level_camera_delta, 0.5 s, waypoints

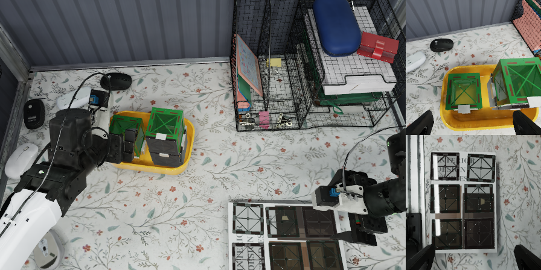R 255 686 200, -50 87 4, 2 -3 100, 88. L -210 665 387, 16 61 78, 98 0 -20, 89. Camera 864, -1 87 49, 100 1 0

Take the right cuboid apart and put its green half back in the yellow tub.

R501501493495500499501 L564469463492493497501
